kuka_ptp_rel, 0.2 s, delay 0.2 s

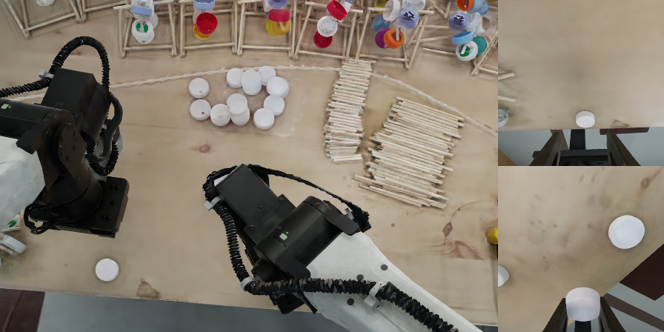R joints 47 88 53 -53 -1 103, 175 -44 56, 2 4 -100, -84 -54 -4, 28. L joints -7 87 57 -66 0 -3, 217 200 74, -12 1 -99, -7 -100 0, 43. Camera 107 -9 699, 31 2 -95, 7 -100 0

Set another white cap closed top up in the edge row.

R: PTP_REL {A1 -0.12, A2 0.62, A3 -0.31, A4 0.71, A5 -0.17, A6 -0.14}
R: GRIP(23.4)
L: PTP_REL {A1 -0.01, A2 -0.06, A3 0.06, A4 -0.10, A5 -0.04, A6 -0.02}
L: GRIP(42.8)
